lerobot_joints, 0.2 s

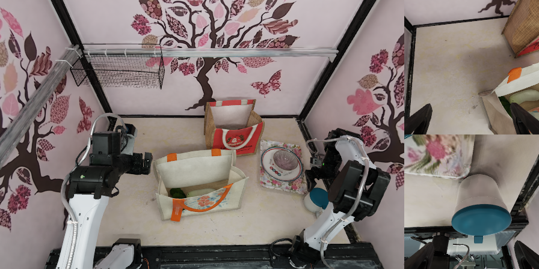R joints -26 106 86 -90 9 -21, 223 -440 122, -38 1 -93, -6 -100 1, 96. L joints -4 58 77 -63 5 5, 266 277 308, 71 -12 -70, -17 -99 0, 95. Camera -124 68 896, 64 -3 -77, -2 -100 2
{"right_j1.pos": -25.9, "right_j2.pos": 106.0, "right_j3.pos": 85.6, "right_j4.pos": -90.4, "right_j5.pos": 8.7, "right_j6.pos": -20.7, "right_grip.pos": 100, "left_j1.pos": -3.6, "left_j2.pos": 58.4, "left_j3.pos": 76.5, "left_j4.pos": -62.6, "left_j5.pos": 5.3, "left_j6.pos": 4.5, "left_grip.pos": 99}

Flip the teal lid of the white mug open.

{"right_j1.pos": -28.0, "right_j2.pos": 106.1, "right_j3.pos": 78.9, "right_j4.pos": -83.3, "right_j5.pos": 9.6, "right_j6.pos": -23.3, "right_grip.pos": 100, "left_j1.pos": -3.6, "left_j2.pos": 58.4, "left_j3.pos": 76.5, "left_j4.pos": -62.6, "left_j5.pos": 5.3, "left_j6.pos": 4.5, "left_grip.pos": 100}
